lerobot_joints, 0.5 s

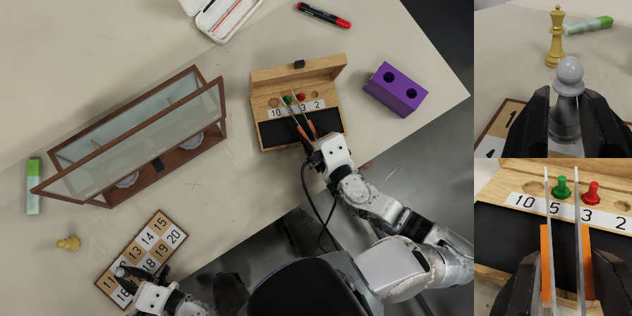R joints 20 -41 10 -33 41 11 -26, 248 -217 38, 91 -7 -40, -7 -100 2, 29. L joints 26 18 -11 -27 -14 -7 41, 219 245 55, 85 51 -13, 51 -86 0, 16. Camera 151 26 952, 15 -10 -98, -54 -84 0
{"right_j1.pos": 20.3, "right_j2.pos": -40.6, "right_j3.pos": 9.8, "right_j4.pos": -32.7, "right_j5.pos": 41.4, "right_j6.pos": 10.8, "right_j7.pos": -26.1, "right_grip.pos": 36, "left_j1.pos": 26.2, "left_j2.pos": 18.2, "left_j3.pos": -10.7, "left_j4.pos": -27.3, "left_j5.pos": -13.7, "left_j6.pos": -7.0, "left_j7.pos": 40.9, "left_grip.pos": 19}

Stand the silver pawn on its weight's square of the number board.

{"right_j1.pos": 20.3, "right_j2.pos": -40.6, "right_j3.pos": 9.8, "right_j4.pos": -32.7, "right_j5.pos": 41.4, "right_j6.pos": 10.8, "right_j7.pos": -26.1, "right_grip.pos": 33, "left_j1.pos": 22.8, "left_j2.pos": 17.0, "left_j3.pos": -9.8, "left_j4.pos": -18.8, "left_j5.pos": -13.8, "left_j6.pos": -11.7, "left_j7.pos": 39.0, "left_grip.pos": 11}
